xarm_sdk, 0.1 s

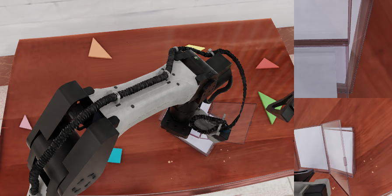R 209 -282 203, 43 32 -84, -50 -69 -52, 93. L 260 -82 61, -1 1 -100, -90 43 2, 2. Camera 4 -2 705, 46 0 -89, 0 -100 0
right.set_servo_cartesian([209.3, -281.9, 202.6, -148.2, -8.1, -40.6])
right.set_gripper_position(842)
left.set_servo_cartesian([259.6, -82.0, 61.1, 179.0, 0.3, -115.8])
left.set_gripper_position(18)

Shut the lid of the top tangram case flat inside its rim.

right.set_servo_cartesian([209.2, -282.5, 202.8, -148.2, -8.1, -40.7])
right.set_gripper_position(848)
left.set_servo_cartesian([255.2, -95.5, 70.2, 179.6, 0.2, -119.9])
left.set_gripper_position(0)
